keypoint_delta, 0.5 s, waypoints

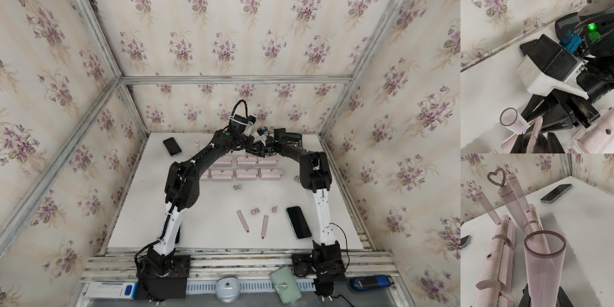R 103 770 661, -98 21 6, 13 36 92, 19. L 102 675 643, 48 65 59, 79 -3 -61, 20. Camera 875, 1 77 63, 100 -1 0

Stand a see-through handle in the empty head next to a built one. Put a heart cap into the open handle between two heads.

R500505495501501509499491500 L497504499495500503504500497
